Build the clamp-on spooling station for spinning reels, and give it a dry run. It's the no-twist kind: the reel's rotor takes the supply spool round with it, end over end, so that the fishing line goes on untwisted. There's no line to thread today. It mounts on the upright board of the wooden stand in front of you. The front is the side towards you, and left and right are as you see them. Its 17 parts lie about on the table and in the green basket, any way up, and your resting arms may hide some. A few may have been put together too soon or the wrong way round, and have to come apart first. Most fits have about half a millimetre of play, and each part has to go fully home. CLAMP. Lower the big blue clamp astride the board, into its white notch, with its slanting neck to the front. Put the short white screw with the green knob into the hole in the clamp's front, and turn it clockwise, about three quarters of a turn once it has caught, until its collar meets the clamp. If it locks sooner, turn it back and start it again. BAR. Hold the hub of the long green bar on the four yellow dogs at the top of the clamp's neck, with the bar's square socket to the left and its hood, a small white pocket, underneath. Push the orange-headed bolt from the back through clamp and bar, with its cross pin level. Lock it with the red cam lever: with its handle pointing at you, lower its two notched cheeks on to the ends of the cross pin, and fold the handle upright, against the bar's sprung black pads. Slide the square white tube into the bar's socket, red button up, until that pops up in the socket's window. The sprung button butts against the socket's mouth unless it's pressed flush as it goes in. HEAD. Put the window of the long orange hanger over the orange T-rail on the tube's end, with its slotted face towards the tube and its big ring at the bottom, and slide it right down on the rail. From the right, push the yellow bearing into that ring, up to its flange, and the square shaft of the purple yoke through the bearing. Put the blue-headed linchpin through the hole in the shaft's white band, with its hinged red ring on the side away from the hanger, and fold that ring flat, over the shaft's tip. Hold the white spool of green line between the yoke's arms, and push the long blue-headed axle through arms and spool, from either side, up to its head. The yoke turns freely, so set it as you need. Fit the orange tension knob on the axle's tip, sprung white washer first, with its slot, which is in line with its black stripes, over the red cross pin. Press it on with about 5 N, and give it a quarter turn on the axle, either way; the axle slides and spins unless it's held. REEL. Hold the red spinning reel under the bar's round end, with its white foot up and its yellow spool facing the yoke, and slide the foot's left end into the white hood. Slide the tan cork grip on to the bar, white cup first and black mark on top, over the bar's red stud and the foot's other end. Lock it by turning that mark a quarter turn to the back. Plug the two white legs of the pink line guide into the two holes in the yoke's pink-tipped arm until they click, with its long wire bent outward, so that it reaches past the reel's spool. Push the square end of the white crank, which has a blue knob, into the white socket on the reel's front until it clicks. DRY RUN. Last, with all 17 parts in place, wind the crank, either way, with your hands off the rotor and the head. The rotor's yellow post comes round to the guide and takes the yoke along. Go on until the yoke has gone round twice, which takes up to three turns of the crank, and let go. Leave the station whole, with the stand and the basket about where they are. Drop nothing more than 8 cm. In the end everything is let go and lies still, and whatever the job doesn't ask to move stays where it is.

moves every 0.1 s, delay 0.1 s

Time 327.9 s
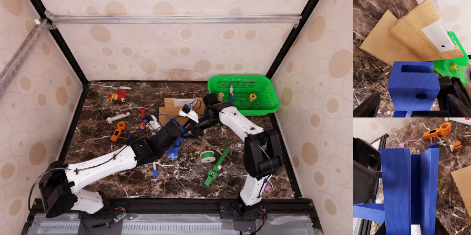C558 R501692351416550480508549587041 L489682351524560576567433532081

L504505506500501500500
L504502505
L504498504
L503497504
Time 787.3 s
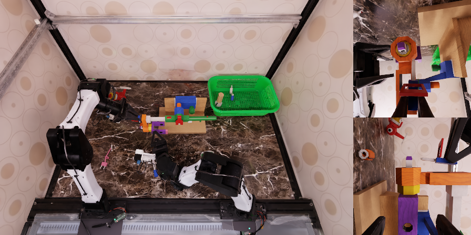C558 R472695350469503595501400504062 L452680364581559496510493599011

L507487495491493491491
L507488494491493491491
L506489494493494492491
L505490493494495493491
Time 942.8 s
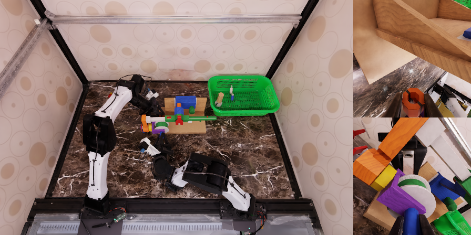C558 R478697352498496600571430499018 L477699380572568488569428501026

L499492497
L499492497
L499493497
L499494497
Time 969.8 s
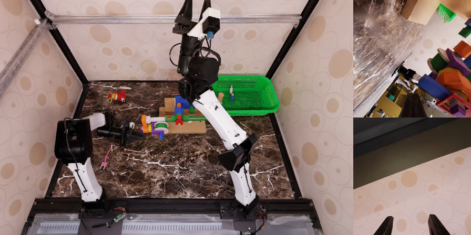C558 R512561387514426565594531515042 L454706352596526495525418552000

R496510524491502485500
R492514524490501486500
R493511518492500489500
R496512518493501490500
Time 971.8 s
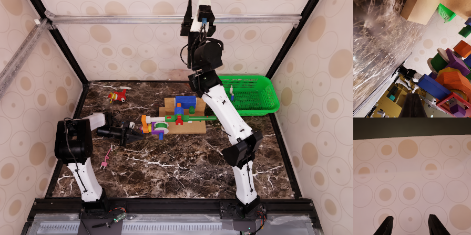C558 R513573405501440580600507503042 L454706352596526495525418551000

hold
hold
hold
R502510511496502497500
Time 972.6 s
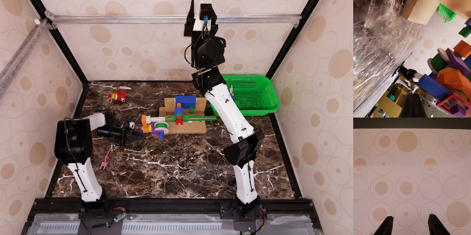C558 R515576410500445583600501501042 L454706352596526495525418551000

R502545536485503487500
R503546535484503487500
R505548534484503487500
R505549534484504487500
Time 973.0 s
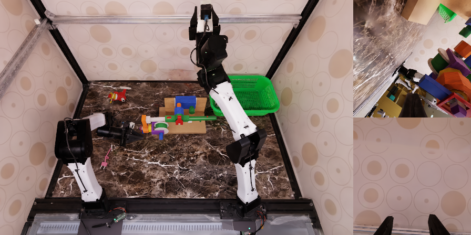C558 R520587419498458591599489498042 L454707352596526495525418551000

R507552534484504488500
R509552532484503488500
R510552530484503489500
R513551528484503489500
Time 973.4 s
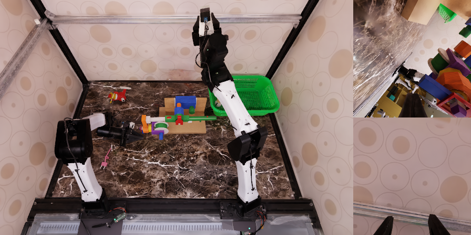C558 R523599426497471596598479497042 L454707352596526495525418551000

R513552526484503490500
R514553525483502490500
R508542519487502492500
R509542518487501492500
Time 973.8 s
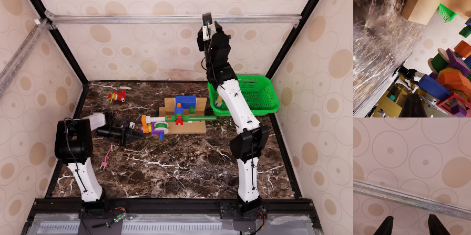C558 R529611432498487599595470498042 L454707352596526495525418551000

R511542516487501492500
R516546517486502492500
R514538515489502494500
R514541514488502494500
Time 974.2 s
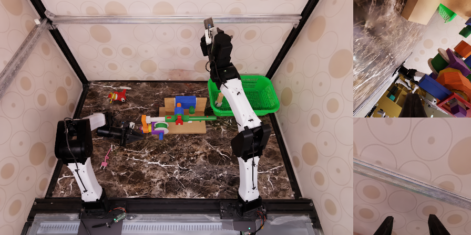C558 R534620436499499600593464501042 L454707352596526495525418551000

R513544513487501494500
R517549513485501493500
R522553513484502493500
R523555512483502493500
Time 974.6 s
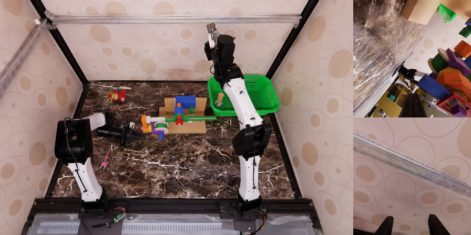C558 R540630438501512599591459504042 L454707352596526495525418551000

R522556510483502493500
R521554506483501493500
R522554504483501494500
R523552503483501494500
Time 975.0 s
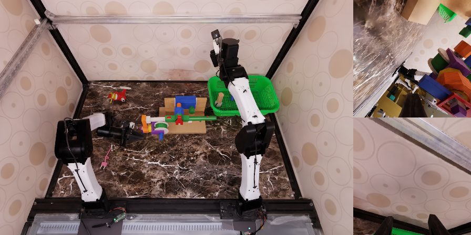C558 R548644439504528596589455509042 L454707352596526495525418551000

R523551501483501495500
R523552499482501495500
R523552497482501496500
R523552494482500496500
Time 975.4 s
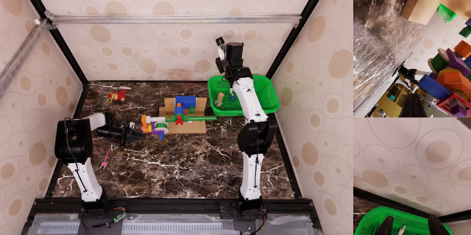C558 R557656438507544590588454515042 L454707352596526495525418551000

R523551492482500497500
R523550491482500497500
R523549489482500497500
R523550487481500498500
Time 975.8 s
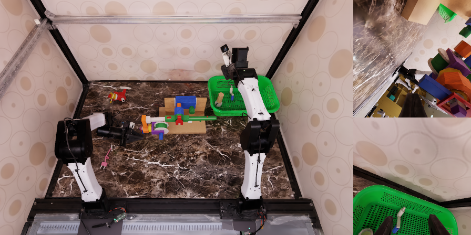C558 R565668434509558581587456522042 L454707352596526495525418551000

R523550485481500498500
R522550482481500499500
R522549480480500500500
R520547480481499501500
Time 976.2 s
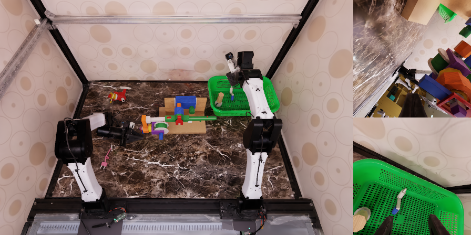C558 R573680429511571569587460528042 L454707352596526495525418551000

R517546478481498503500
R514546476481496505500
R509539480484496505500
R499541481484494508500
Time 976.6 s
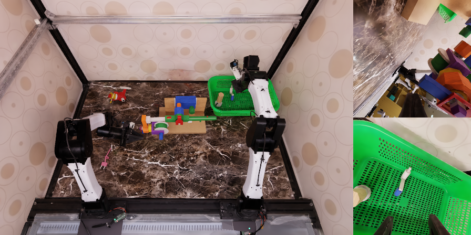C558 R580690422508583556588468534042 L454707352596526495525418551000

R491543482485492511500
R477541484487489513500
R468538486489487514500
R462530491492486514500
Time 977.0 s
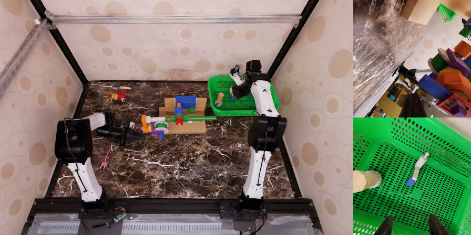C558 R578699416496589545589482543042 L454707352596526495525418551000

R462524494494487513500
R470519496496490509500
R471517496497490509500
R472516497498490508500
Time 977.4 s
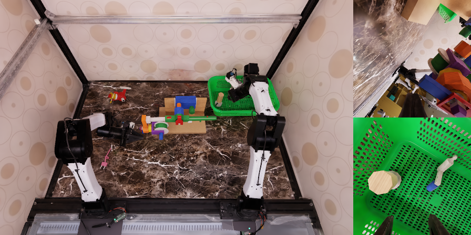C558 R571703414482590540586494551042 L454707352596526495525418551000

R476513499499491507500
R478511503501491506500
R479509505502491505500
R481510506502491505500
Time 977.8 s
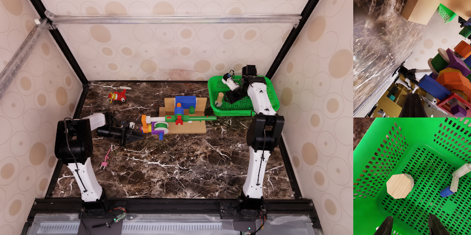C558 R566705413474589538583501556042 L454707352596526495525418551000

R485508507503492503500
R489506507504493502500
R491502508505493501500
R492503507504494501500
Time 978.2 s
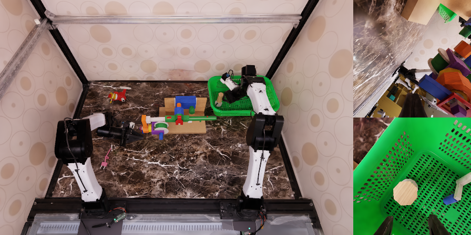C558 R564705414470587539580501560042 L454707352596526495525418551000

R493502506503496501500
R494503505502497500500
R494504505502497500500
R494504504501497500500
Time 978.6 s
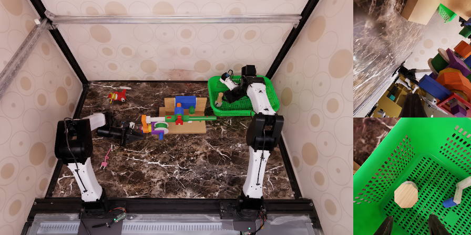C558 R564704415469586540579501561042 L454707352596526495525418551000

R494504504
R495504504
R495503504
R496500503
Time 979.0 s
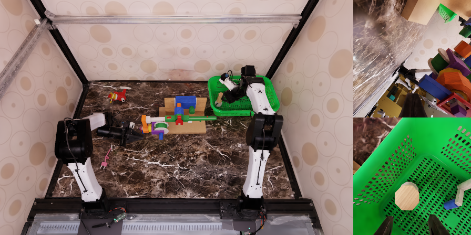C558 R563706415468586539578501563042 L454707352596526495525418551000

R498497502
R500496502
R501497501
R501498501
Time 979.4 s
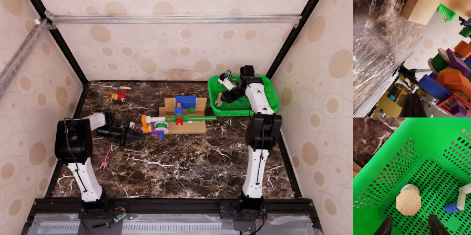C558 R562705416467586540577500564042 L454707352596526495525418551000

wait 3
R501501499
R501501499
L501501503
R501501499 L501502505498500500500
L501502508
L501502509
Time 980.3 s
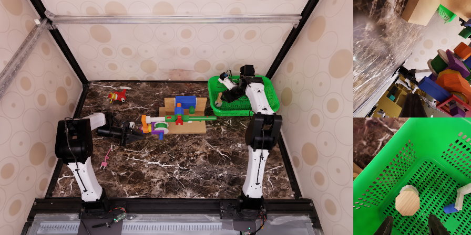C558 R562705416467586540577500564042 L454707353596526495525418551000

R501501499 L502501508
R500501499 L502501507
R500501499 L502501506
L501500507
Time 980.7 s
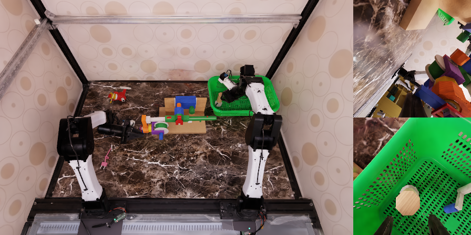C558 R562705416467586540577500564042 L454708356596527496525418551000

L501500507
L501499507
L501499507497501500500
L501498506496501500500
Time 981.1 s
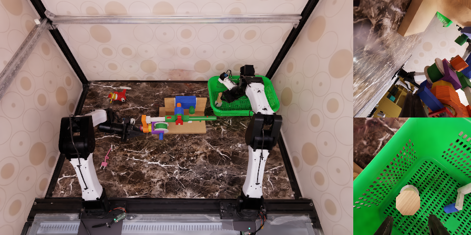C558 R562705416467586540577500564042 L454708360596527496525418551000

L501497506497501500500
L502497504
L502496504
L502496505
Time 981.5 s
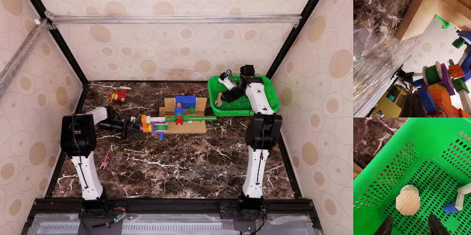C558 R562705416467586540577500564042 L454708362596527495525418552000

L502495505
L501495506
L501495505
L502495505497500499500
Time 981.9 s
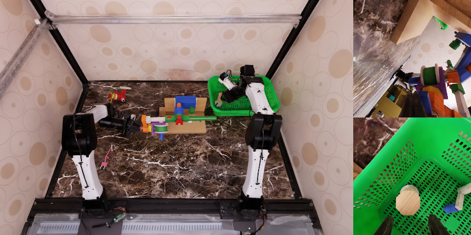C558 R562705416467586540577500564042 L454707365596527495525418552000

L502494504497500499500
L502493504497500499500
L502492505497500499500
L502491504497500499500
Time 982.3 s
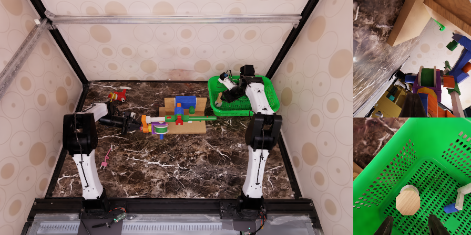C558 R562705416467586540577500564042 L453705367596527495526418551000

L502494502497500499500
L502493501497500499500
L502492501497500499500
L503490502497500499500
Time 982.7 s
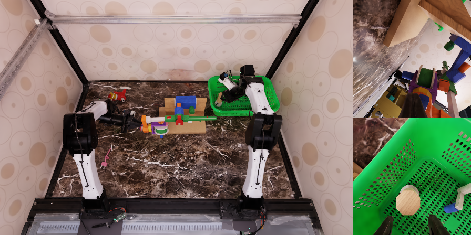C558 R562705416467586540577500564042 L453704369596527495526418551000

L503489501
L503488500
L503488500
L502486500498500499500
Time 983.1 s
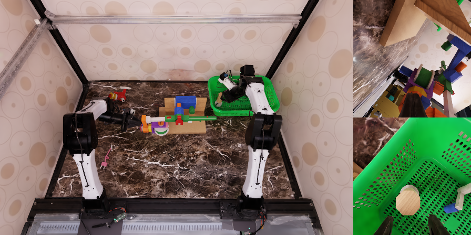C558 R562705416467586540577500564042 L453702370596527495526418552000

L503486499
L503485498
L503484498
L503484498
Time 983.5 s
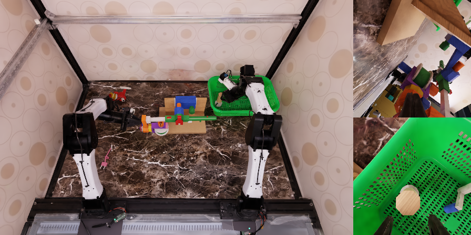C558 R562705416467586540577500564042 L453700370596527495525419552000

L503483497500500499500
L503481496
L503479495
L503478493
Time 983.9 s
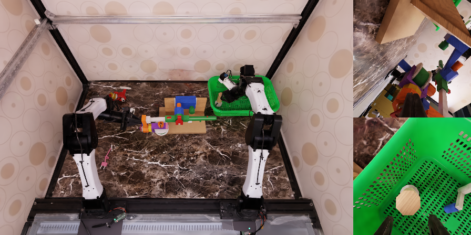C558 R562705416467586540577500564042 L453699370596527495525419553000

L504476492
L504476491
L503477490
L503478489501500499500
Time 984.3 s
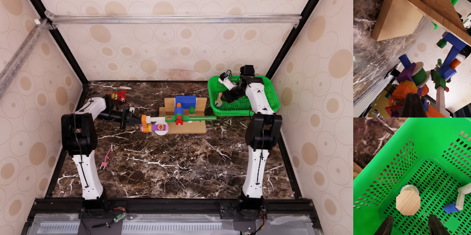C558 R562705416467586540577500564042 L453696370596527495525419552000

L503480489
L503482490
L502485492
L502487493
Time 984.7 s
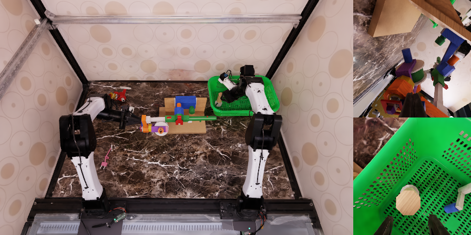C558 R562705416467586540577500564042 L454694369596527496526418551000

L502488493
L502488494
L502488494
L502489494
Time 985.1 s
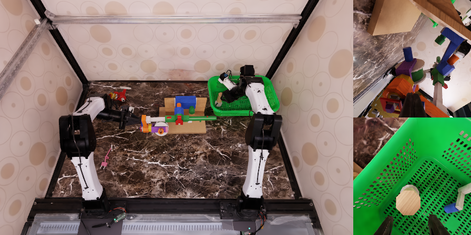C558 R562705416467586540577500564042 L454693368596527495525418552000

L502492496
L502496498
hold
hold
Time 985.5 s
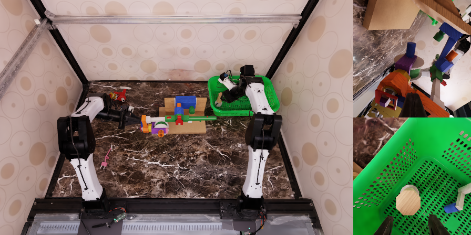C558 R562705416467586540577500564042 L454691367596527495525418551000

hold
L494502505501498502500
L490503507502496504500
L486504509504495505500
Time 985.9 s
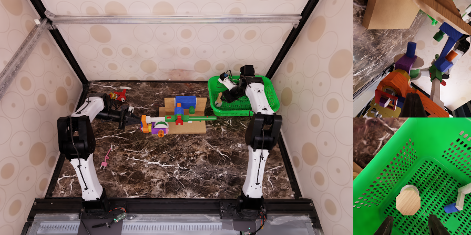C558 R562705416467586540577500564042 L454691367596527495525418552000

L487504509504496505500
L485504509505496506500
L485505508504496506500
L485503506504496506500
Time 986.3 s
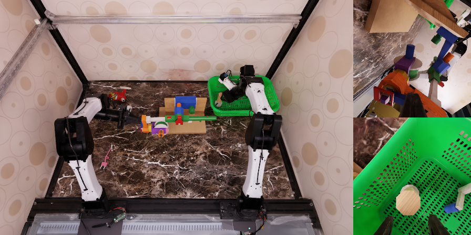C558 R562705416467586540577500564042 L452691368596528499524418552000

L487503506503497505500
L489501505503497504500
L490499503502497504500
L491499503502497504500
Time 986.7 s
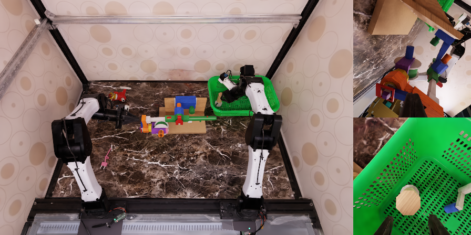C558 R562705416467586540577500564042 L450690368596529502524418552000

L492500504502498504500
L493503504502499504500
L493506504502499504500
L493506504502499504500
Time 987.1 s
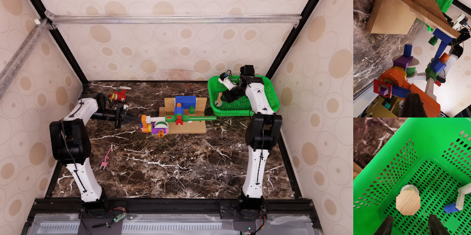C558 R562705416467586540577500564042 L449688368596529504523418553000

L493506505502499504500
L494505504502499503500
L496503503
L498502502
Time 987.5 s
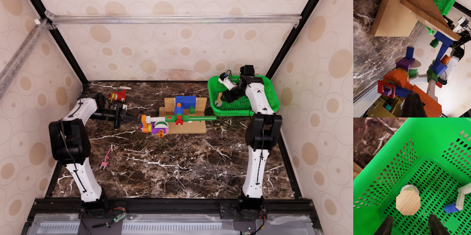C558 R562705416467586540577500564042 L448689369595532505525418552000

hold
hold
hold
hold
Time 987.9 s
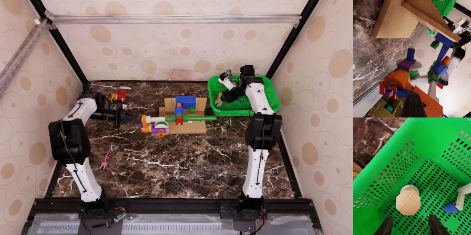C558 R562705416467586539577500564042 L448690369594533505526418551000

R498506503500501500500
R495512506500502500500
R494517508
R493521508500502499500
R491520508
R492517508500501499500
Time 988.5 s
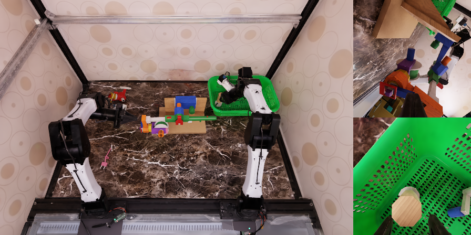C558 R561710417468587539578500563042 L448690369594533505526418551000

R493511508
R494508508
R494505509
R494502509
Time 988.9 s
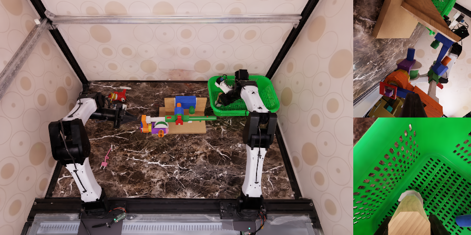C558 R560715417469587538578501562042 L448690369594533505526418551000

R494503509
R493502509502500501500
R493502509
R494500509
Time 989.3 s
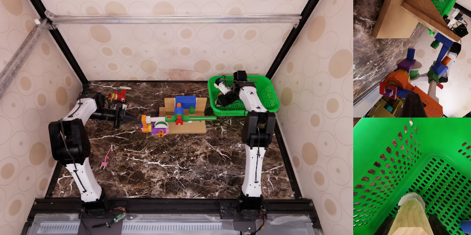C558 R559718418469588537578501562042 L448690369594533505526418551000

R494496508503499501500
R495493508503499501500
R495492508503499501500
R495492508503499501500
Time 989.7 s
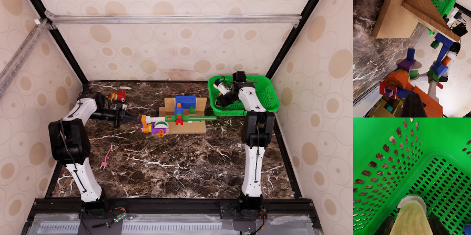C558 R559719418469588537578501562042 L448690369594533505526418551000

R495494506
R495496503
R496497502
R497498501
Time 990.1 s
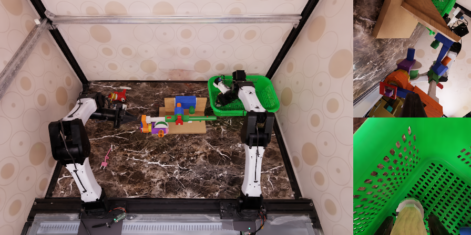C558 R558718420469587538578500563042 L448690369594533505526418551000

R499499501
hold
hold
hold
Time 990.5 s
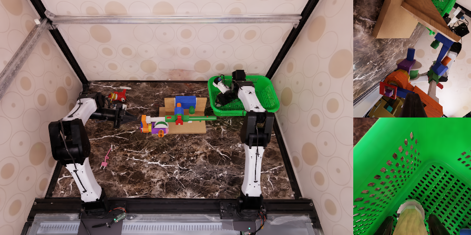C558 R558718420468587538578501563042 L448690369594533505526418551000

R500500500500500500460
R501500500500500500460
R501500500500500500472
R501500500500500500472
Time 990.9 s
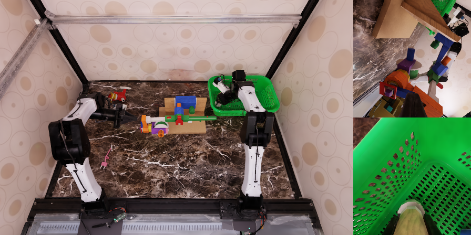C558 R557718420468587538577501563029 L448690369594532505525418551000

R501500500500500500472
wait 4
R501493496499500501490 L500503500501500504540
R502486492498500501490 L499506499501500509540
R503481490498499503490 L498508499502500513534
R505477489499499505490 L498510497503500517510
R506476487499499507490 L496508496504499520505
